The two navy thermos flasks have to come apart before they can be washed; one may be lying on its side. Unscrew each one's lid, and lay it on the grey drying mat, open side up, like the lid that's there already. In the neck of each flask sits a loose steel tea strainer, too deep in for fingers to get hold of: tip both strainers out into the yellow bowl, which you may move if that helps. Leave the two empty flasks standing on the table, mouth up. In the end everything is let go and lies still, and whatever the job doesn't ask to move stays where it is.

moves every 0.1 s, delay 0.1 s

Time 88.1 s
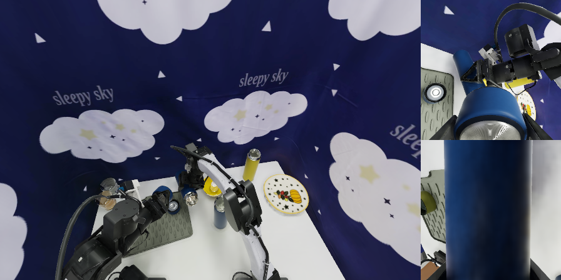C546 R472689352461591490587541528065 L458642322531539587574433503065

R505505513517475501490 L502510508511511508490
R505502512517475501490 L503510508511511509490
R504498513518475502490 L502510508510511509490
R504495514518476502490 L502509509511511508490
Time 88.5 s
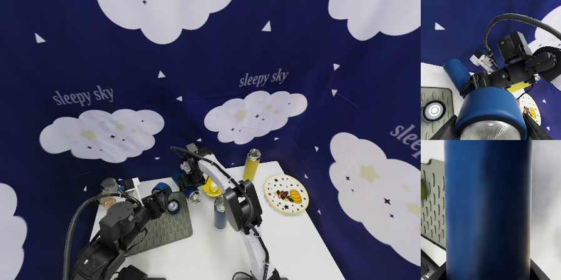C546 R472691354461592494578537551065 L457643325534530589578438492065

R504492514518476502490 L502509509511512508490
R503489516519476502490 L504510507511512508490
R502488517520476503490 L505510507511512508490
R501487519521476503490 L504510506511512507490
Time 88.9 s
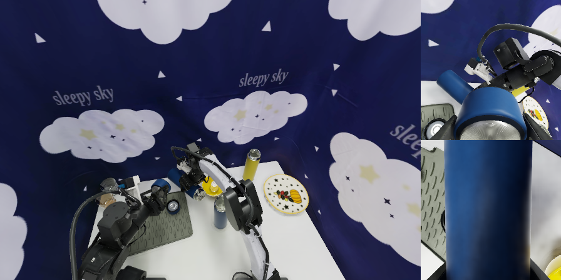C546 R472691357460592498563529572065 L455643329538520590580444479065

R501486519521477503490 L503510507511512507490
R501485518521477503490 L503511506511512507490
R501485518521477503490 L504511506510512508490
R500484517521477503490 L504514507509512508490
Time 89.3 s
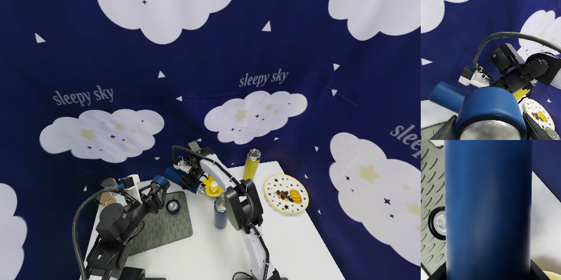C546 R472691362457590506542514590065 L454642333543507590581454465065

R500483517521477503490 L503514507509512508490
R499483515521477503490 L503515506509512508490
R498484514521477503490 L503515505509511507490
R498484510520479505490 L503514505509511507490
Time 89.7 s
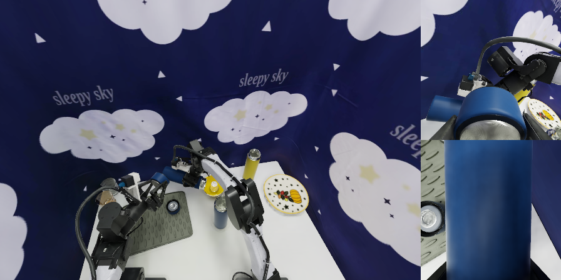C546 R471691366454588512521498598065 L453642337549498587581465453065

R498483508519481508490 L502515505509511507490
R501478504514487515490 L501515504508510507490
R503471502510492521490 L501516503507510507490
R505467500507495524490 L500515502507510507490
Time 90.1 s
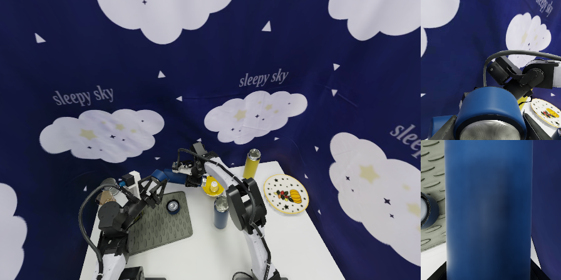C546 R472693368445582516511488599065 L452643340555492583580474445065

R504466498505496525490 L500515501507509507490
R503467496504496525490 L500516501507509506490
R502467494502496525490 L500515501506509506490
R503467493502496524490 L499515500506508506490
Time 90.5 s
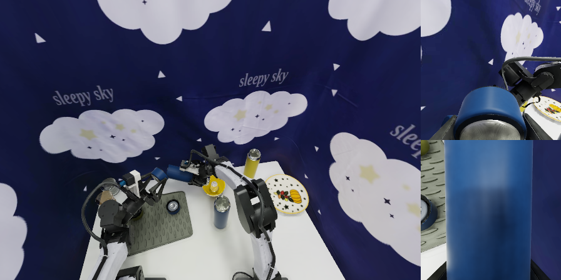C546 R475691369429568519513486598065 L451644343561486578577485438065

R503466494501497524490 L499514500506508506490
R504465494501497524490 L499514498503506505490
R505466494501497524490 L500515496499504503490
R507467494499498524490 L501510494499503502490
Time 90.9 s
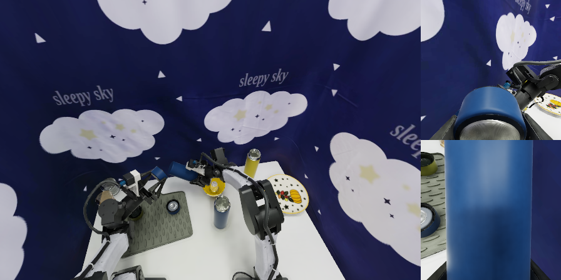C546 R478688370417552521516486598065 L451645344565484574574491433065

R509467495497498525490 L500509495
R511467496495498526490 L499508495
R513468496493498526490 L499509496
R508475493492497519490 L500507497
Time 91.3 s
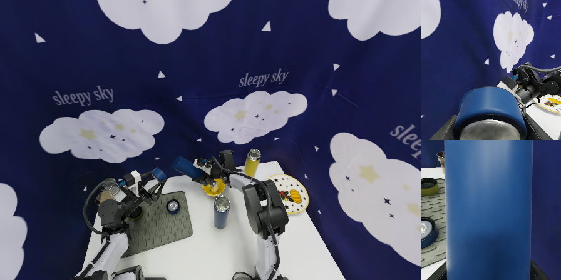C546 R481682372408530524521487597065 L451646343566485573573491432065

R508482491491497517490 L500504498
R507485493493497516490 L499502499
R510489495492497516490
R509497496490498511490
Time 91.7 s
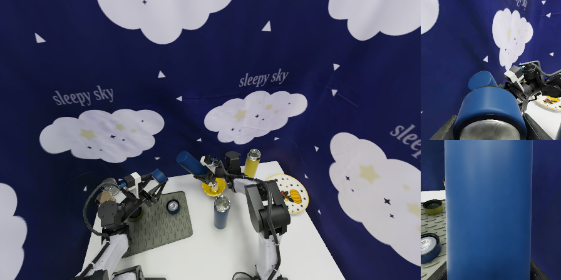C546 R484675371403512523521491597065 L451647342567485573573492432065

R508504496488498509490
R508504497491498510490
R511503499492499511490
R511505499490499511490
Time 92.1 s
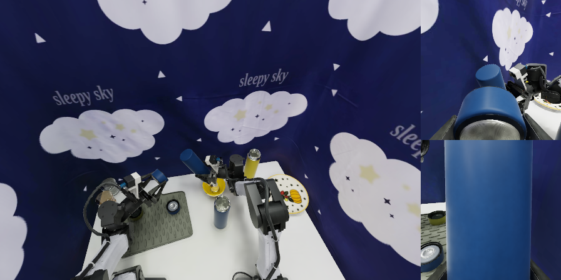C546 R485674370402503521521492597065 L451647342567485573573492432065

R508507500489499507490
R505507500488499504490
R504504501492500502490
R504503502495501501490
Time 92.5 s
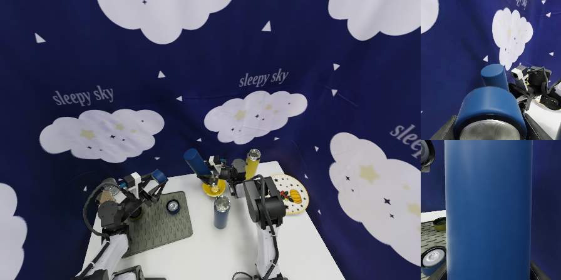C546 R487675370402498520520500598065 L451647342567485573573492432065

R504504502496501500490
R504504503497501500490
R503504502
R502503502
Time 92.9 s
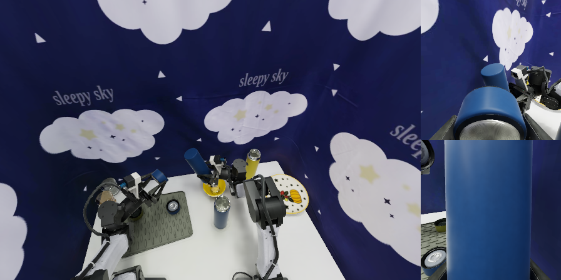C546 R487675370402499520520501598065 L451647342567485573573492432065

R501503501
R500502501
hold
hold
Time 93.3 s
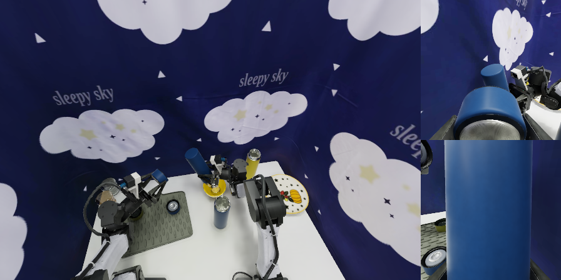C546 R488676370402499520520503598065 L451647342567485573573492432065

hold
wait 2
R498492501
R496484501
R494475501
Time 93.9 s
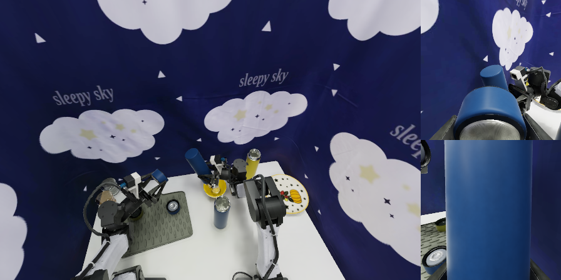C546 R488677370402501520520507598065 L451647342567485573573492432065

R492464502505500501490
R491453502507500502490
R491446503509501502490
R492446503502503503490
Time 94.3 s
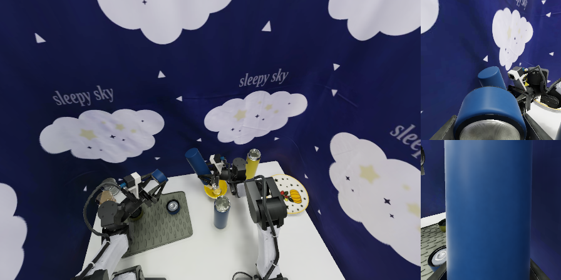C546 R488675371402503521521514597065 L451647342567485573573492432065

R494450502495505504490
R500454498490507505490
R506457495487508506490
R514462491484509506490
